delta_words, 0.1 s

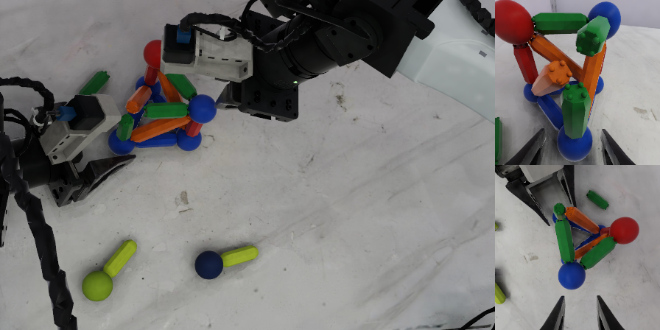R 142 586 330, -32 94 12, -3 -14 99, 30. L 35 704 307, 85 26 46, 48 -1 -88, 54. Camera 728, 25 89 37, 96 -27 0

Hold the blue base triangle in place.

R left 28 up 11 near 12 tipaway 1 ccw 7 tipleft 3 close 1 L right 0 tipaway 0 open 1
